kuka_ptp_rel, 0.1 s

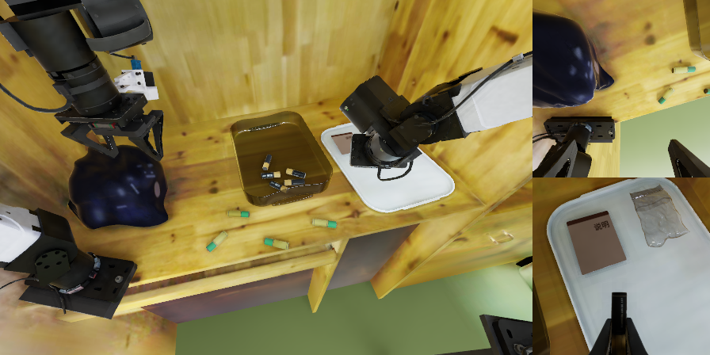R joints 49 106 63 -21 29 41, 333 -147 60, 62 -3 -79, -1 -100 4, 14. L joints -37 76 75 -90 0 -37, 159 280 201, -1 0 -100, -1 -100 0, 85. Camera -77 -5 439, 64 17 -75, 17 -98 -7

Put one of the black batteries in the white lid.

R: PTP_REL {A1 -0.03, A2 0.59, A3 -0.72, A4 1.20, A5 0.03, A6 -0.02}
R: GRIP(0.0)
